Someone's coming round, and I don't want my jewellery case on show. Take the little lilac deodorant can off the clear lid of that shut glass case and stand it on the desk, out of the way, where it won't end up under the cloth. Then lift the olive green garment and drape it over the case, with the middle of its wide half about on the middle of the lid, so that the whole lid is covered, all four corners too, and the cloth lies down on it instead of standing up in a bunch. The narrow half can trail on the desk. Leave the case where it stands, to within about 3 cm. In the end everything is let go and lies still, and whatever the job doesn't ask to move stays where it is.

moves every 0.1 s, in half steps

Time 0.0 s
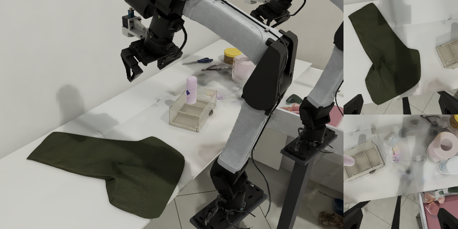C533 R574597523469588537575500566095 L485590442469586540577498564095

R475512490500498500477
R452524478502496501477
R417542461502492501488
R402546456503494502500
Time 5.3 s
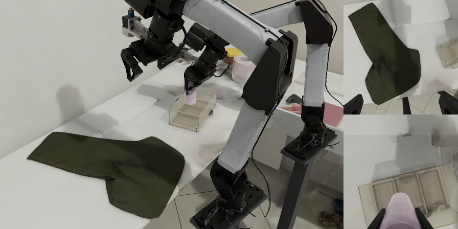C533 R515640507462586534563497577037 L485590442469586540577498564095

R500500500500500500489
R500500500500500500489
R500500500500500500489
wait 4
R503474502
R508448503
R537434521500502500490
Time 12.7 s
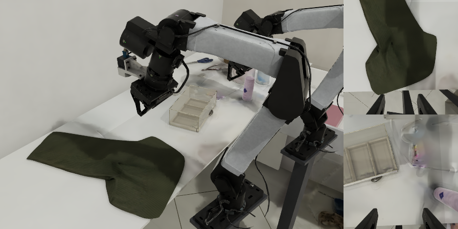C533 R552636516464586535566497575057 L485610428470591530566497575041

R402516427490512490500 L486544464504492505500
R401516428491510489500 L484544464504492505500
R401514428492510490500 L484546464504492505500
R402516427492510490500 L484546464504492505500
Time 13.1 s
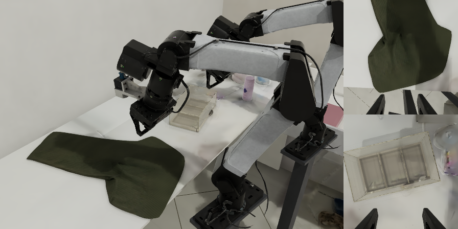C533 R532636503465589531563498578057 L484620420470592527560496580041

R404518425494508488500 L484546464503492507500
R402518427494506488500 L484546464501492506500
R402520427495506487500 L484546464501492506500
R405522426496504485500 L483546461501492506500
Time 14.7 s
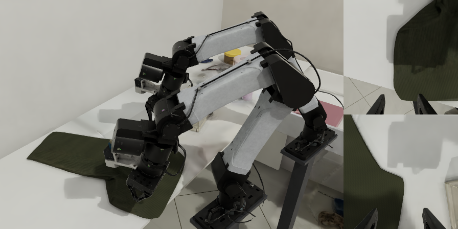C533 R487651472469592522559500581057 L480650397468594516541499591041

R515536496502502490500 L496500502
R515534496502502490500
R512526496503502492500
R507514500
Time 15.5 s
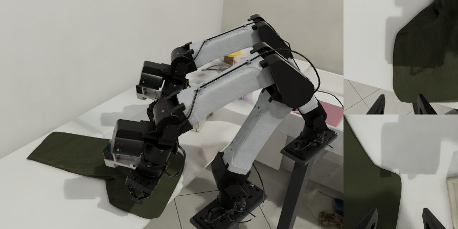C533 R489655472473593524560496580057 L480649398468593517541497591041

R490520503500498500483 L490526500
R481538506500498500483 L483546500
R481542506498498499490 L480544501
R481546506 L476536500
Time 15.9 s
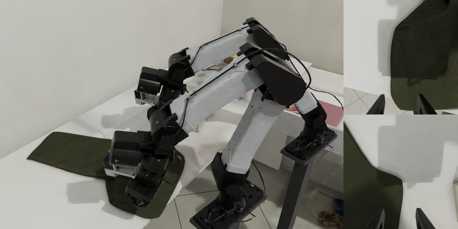C533 R488661472475594524560495580040 L479657398471594518541495591041

R479534505 L468526500499500509500
R477526506499496504500 L473530500497500508500
R477524506499496504500 L477528501
R481520506499496504500 L477520501498500506500
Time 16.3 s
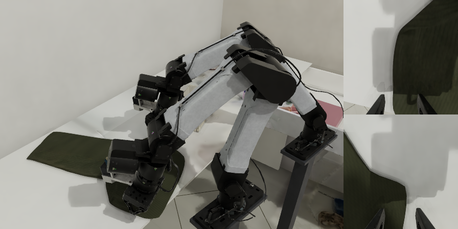C533 R487665472475594524559495580040 L477661397470594518541496591041

R484514506 L480508501498500506500
R488512506 L484508501
R493514507 L492510501
R495520507 L496516502
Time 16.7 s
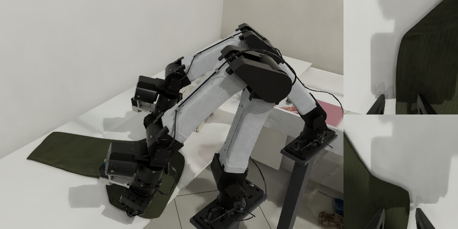C533 R485667472473593524559496581040 L475664397468593518541497591041

R498526506 L496518502
R498524506 L495516504
R498518506 L496510502
R498512506 L496508502
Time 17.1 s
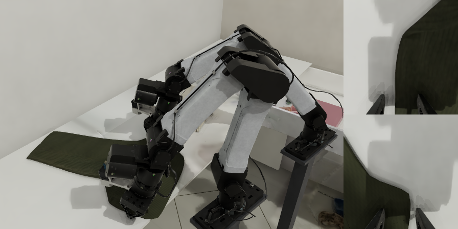C533 R485669472472593524559496581040 L475665397467593518542497591041

R498512506 L499508502
R499512504 L499508502
R501512506 L500508500
R501512506 L502508501
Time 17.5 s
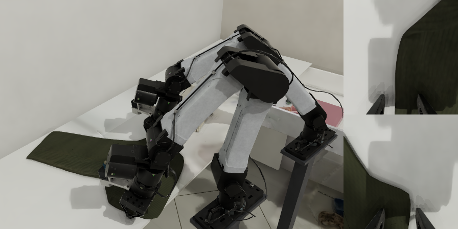C533 R484669472472593524559497581040 L475665397467593518542497591041

R501510506 L502508501
R502510504 L503508500
R503510502 L506508499
R503510502 L506508499
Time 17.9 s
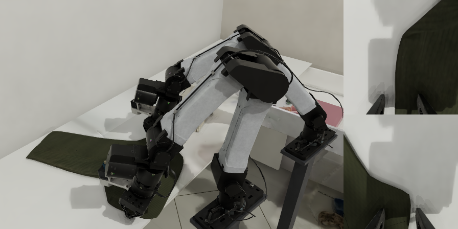C533 R484670472471593524558497581040 L474665397466592518542497591041

R503508502 L506508499
R503506502 L506508499
R503506502 L506508499
R503506502 L506506499
R503504502 L506508499
R503504502 L506508499
R503504502 L506508499
R503504502 L506508499
R503504502 L506508499
R504504501 L506506499
R503504502 L506506499
R503504502 L506508499
R503504502500500497460 L506506499498498496460
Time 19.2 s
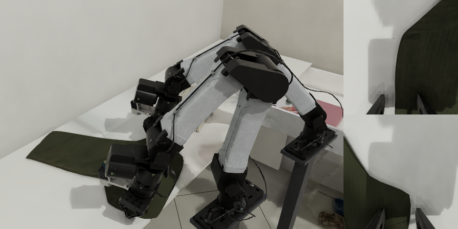C533 R484670473471593524558497581028 L474665398466592519542497591030

R504504501500500497460 L506508499498498496460
R506504502500500497483 L507506490495496497482
R504502488498498499491 L513504499497498493492
R504502488498498499491 L513504499499498494492
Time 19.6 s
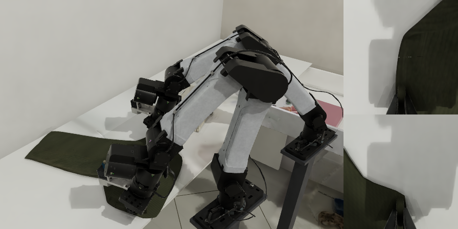C533 R484670474472593524558496581009 L473665397465592518542498591009

R504502488498498499491 L513504499499498494492
R502502490 L513504499499498494492
R503502492 L513504499499498494492
R503500495 L513504499499498494492
R503500495 L513504499499496494492
R503502495 L511504498499496494492
R503500495 L513504499499498494492
R503500495 L513504499499498494492
R502500497 L512504501501498496492
R502500497 L510502500
R502500497 L507502500
L507502500
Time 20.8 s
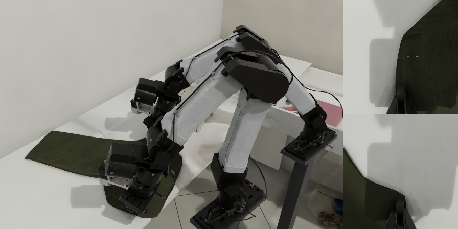C533 R484670474472593524558496581009 L474665397465592518542498591009

L507502500
L506502499
L506502499
L504502501
L504502501
L504502501
L504502501
R502500497 L504502501
R502500497 L504502501
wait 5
R501478508 L500480510
R499456519 L499458519
R498424535 L495424531
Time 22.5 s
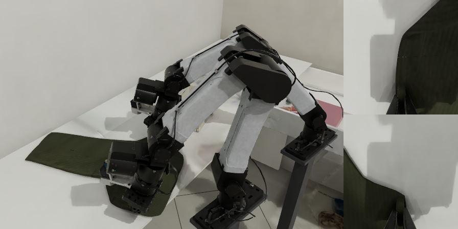C533 R484670474473593524557495582009 L476665398468593517540497591009

R492392546 L481394541
R479362558499502509491 L466372549501502513492
R469344561501502516491 L460364550503502517492
R471344563503502517491 L462370547502500514492
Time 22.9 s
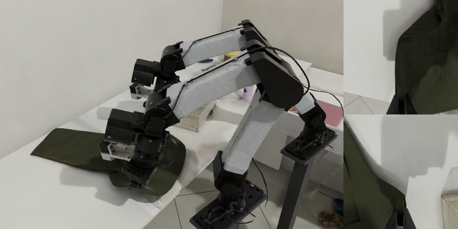C533 R485659479478595521557495582009 L477650406473595517542495591009

R479350568506502512491 L464372541501498516492
R485370567509502511491 L463386532500498517492
R489386565509502511491 L462402522497498518492
R494412554511504512491 L464430509496500519492
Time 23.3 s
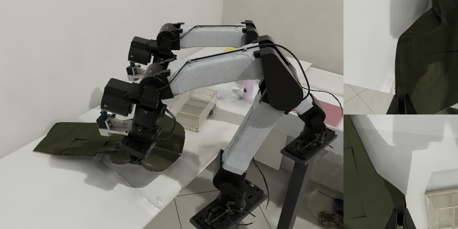C533 R483644485478596518555497583009 L477635413475595519541492591009

R492428543512504514491 L463448501496500519492
R489440536511506515491 L461462497497502522492
R480440535513506519491 L452462498497502525492
R474436538513506524491 L447460499498502528492
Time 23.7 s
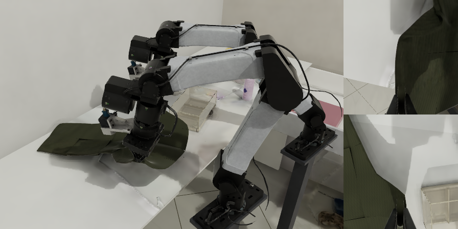C533 R486644485482597517555495584009 L479635413478596518540492591009

R472434537513506524491 L444460500498502530492
R473438535513506524491 L447462499499502529492
R480450532512506518491 L453470501500502524492
R490468525509506511491 L466478500499502519492
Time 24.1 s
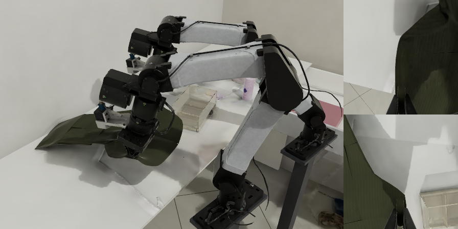C533 R482639488476595520556497583009 L475631413471594518542495591009

R495472518509504509491 L480486498498500513492
R499476512505502506491 L487492498499500509492
R501478508504502505491 L492496497
R503484507 L495500497
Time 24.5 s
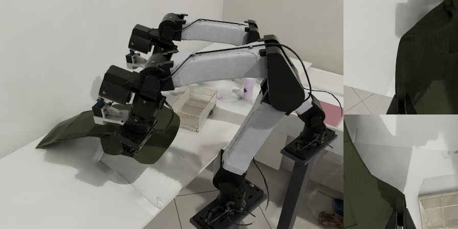C533 R481636489472593523556497583009 L472630413466592519543497590009

R504494505 L500502497
R505506503 L502504497
R506510502 L505504496
R506510502 L505504496
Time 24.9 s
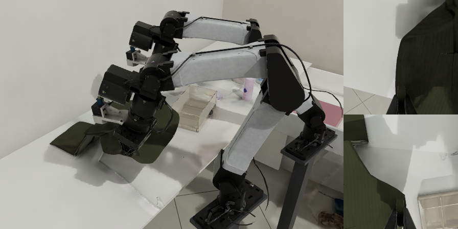C533 R481635490471593523557497582009 L472630413466592519543498590009

R504510501 L505504496
R504510501 L505504496
R504510501 L505504496
R504510501 L505504496
R504510501 L504504498
R504510501 L504504498
R503508500 L504504498
R502506501 L502504497
hold
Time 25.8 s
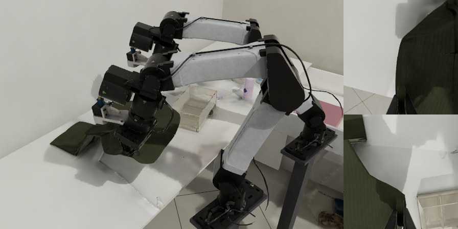C533 R482636490472593523557497582009 L472630413466592519543498590009

hold
hold
hold
hold
hold
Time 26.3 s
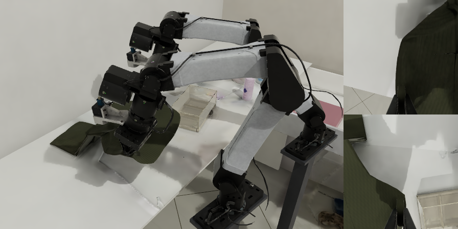C533 R482636490472593523557496582009 L472630413466592519543497590009

hold
hold
R514502525 L514502525
R530502551 L529502549
R551498584 L551500584
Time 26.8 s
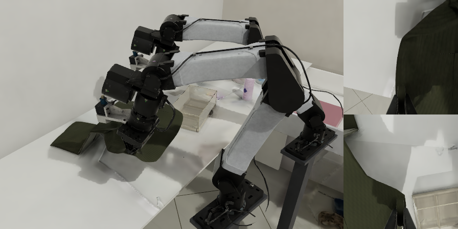C533 R486640494478595523558494581009 L475631418468593519545497589009

R559474605501500508491 L563496602
R556458612502496514491 L567494606499492502492
R551452612505494518491 L570498603497490500492
R545458610503492519491 L571500601496486499492
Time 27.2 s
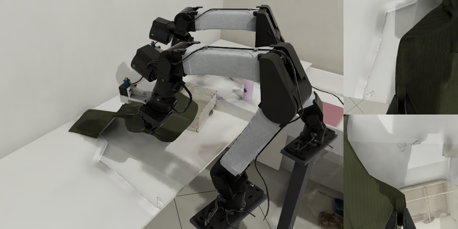C533 R501640514481596522562494579009 L486630438468592523550496587009

R545468610505490518491 L572502599496486499492
R541470609505490518491 L568498601496484499492
R540470611506488519491 L569496600496484499492
R539468608506488519491 L570496598496484499492
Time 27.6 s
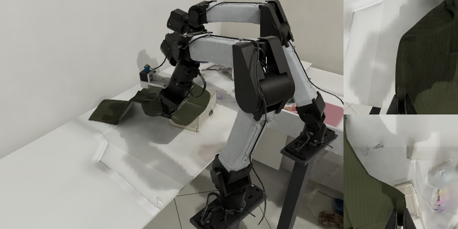C533 R514640534482596522563495577009 L498630459467592523550496586009

R540468604507488517491 L574502593494486498492
R536486571507486517491 L571520562494486498492
R529504542507484517491 L569538531494486498492
R514520505507484517491 L558548494494486498492
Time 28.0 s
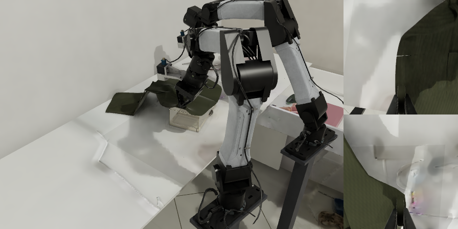C533 R526644547482596522564495576009 L509633472468592523550496586009

R502518487508484520491 L548556477493486500492
R494504481510486524491 L540552474493486500492
R491494481512486528491 L538540478496488502492
R488484486512488528491 L532536486499488502492
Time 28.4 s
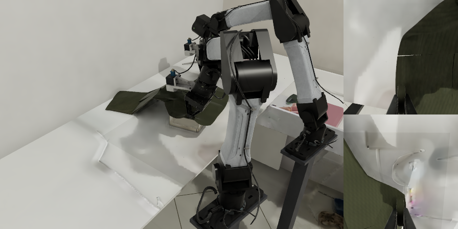C533 R532650545478595524563495578009 L515641469468593519549499587009

R483482486510488527491 L529540491502488501492
R476478488507488525491 L523544499503490500492
R475480487507490522491 L520548502501490498492
R473478486505490521491 L521552505500490497492
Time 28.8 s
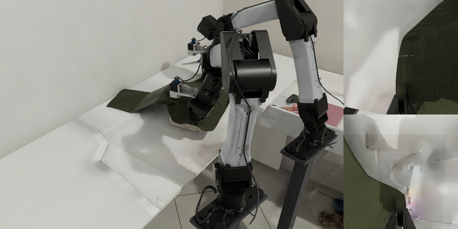C533 R533650545473592527563496578009 L517647469466592520548499588009

R474480484505490521491 L523556506500492497492
R474478484502490518491 L519542504501492496492
R474478484501490516491 L518526503501494496492
R473478483500490514491 L519514501499494494492
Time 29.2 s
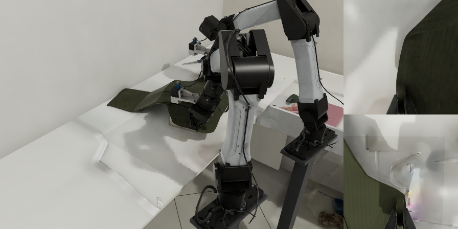C533 R533650545470591529563496578009 L517652470465592520547499588009

R474478482500490514491 L519512497499494494492
R475482483501490513491 L519514494497494493492
R480488483499492509491 L521512495497496493492
R481496485498494506491 L518512495497498493492
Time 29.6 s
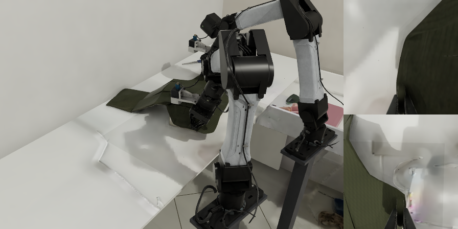C533 R531648545466589529561498579009 L518652470464591519545499590009

R486500485497496505491 L515510496497500493492
R490500490 L512506496
R495500494 L511504498
R496498495 L510504500
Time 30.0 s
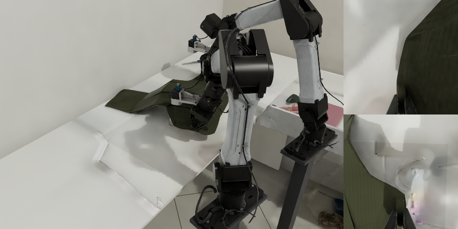C533 R530648544464589528560499580009 L518653470465592518543498590009

L508504499
L508502499
L506502499
L506502499
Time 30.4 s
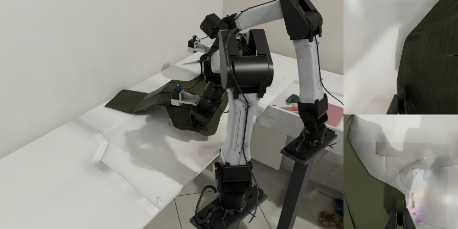C533 R530648544464589528560499580009 L518653470466592518543498590009

L504502498
hold
hold
R499500502500500500527 L503500500497502500524
R499500502500500500527 L501500498499502502524
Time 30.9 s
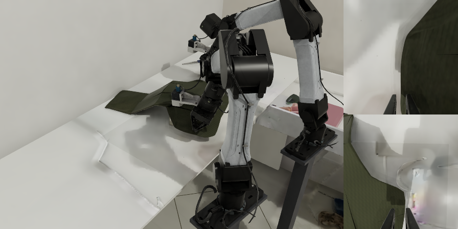C533 R530648544464589529562500579025 L519654469467593517544499590022

R500500500501498498520 L500498500499502502519
R504502498 L494494508
R504504498501494496500 L492494511505500503500
R502504497501494496500 L492494511505500503500
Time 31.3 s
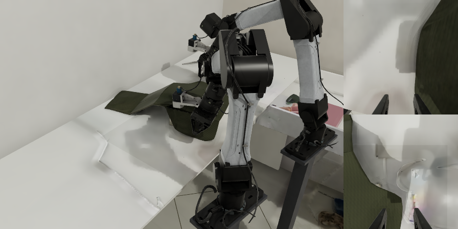C533 R530647545464588529562500578035 L520654468468593515544500590032

R502504497501494496500 L494494513505500503500
R502504497 L495494511505500503500
R508484496 L495472504
R511462495 L495450494
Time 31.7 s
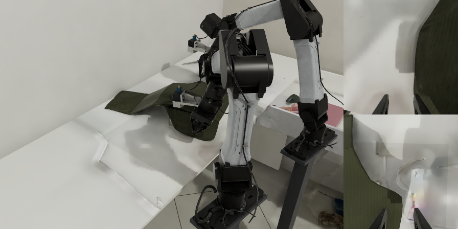C533 R530648544464589528561499580035 L520654469468593516544500590032

R516432487 L493414485504500505500
R524408480502496501500 L492386477505500506500
R534402455502488501500 L483372479505502511500
R540410433502482501500 L478376480502502514500
